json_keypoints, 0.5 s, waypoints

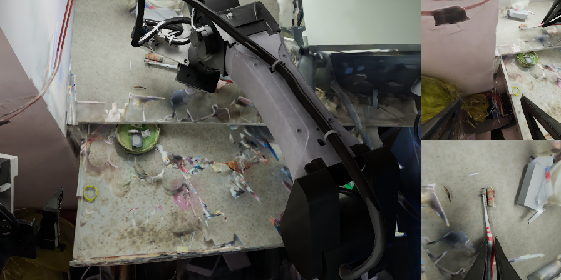R 520 -36 69, 34 19 -92, 91 -31 27, 10. L 296 211 93, 80 -15 -58, -18 -98 0, 91. Camera 147 3 718, 34 -10 -93, -3 -100 9
{"right": {"points": [479.5, -58.3, 179.8, 506.4, -31.0, 65.1, 533.9, -40.5, 73.3]}, "left": {"points": [200.2, 229.7, 163.1, 285.7, 157.1, 93.2, 306.1, 265.8, 92.9]}}

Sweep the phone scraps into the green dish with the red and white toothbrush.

{"right": {"points": [482.6, -57.0, 175.6, 513.1, -28.8, 62.6, 531.5, -34.9, 67.8]}, "left": {"points": [200.8, 229.4, 163.6, 286.1, 156.4, 93.6, 306.6, 266.1, 93.0]}}
